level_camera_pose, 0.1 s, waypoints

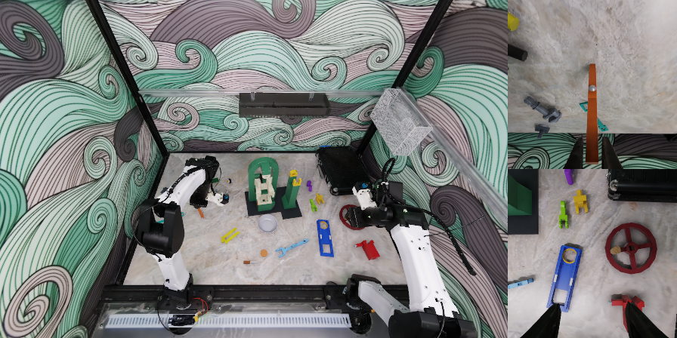R 377 696 363, -6 88 47, 99 0 14, 60. L -234 763 448, -32 95 0, 0 0 -100, 17. Camera 887, 0 76 64, 100 0 0
R594674341494588547599500514060 L441691362468595500500500400017

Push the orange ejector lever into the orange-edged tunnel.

R594674340494588547599500514060 L441689362467594500500501400000
